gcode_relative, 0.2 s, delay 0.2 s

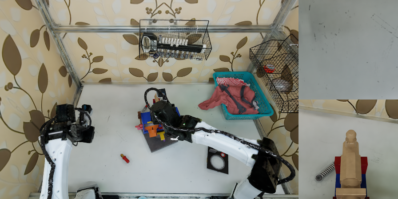R 357 21 248, 85 19 -48, 21 -98 -1, 64. L 242 333 213, 46 -6 -89, -14 -99 -1, 18. Camera -120 54 893, 63 2 -78, 1 -100 -2

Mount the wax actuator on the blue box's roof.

T1 G91 G1 X-0.5 Y0.2 Z-5.0 A0.0 B0.0 C0.0 S23.3
T2 G91 G1 X0.0 Y0.0 Z0.0 A0.0 B0.0 C0.0 S17.3
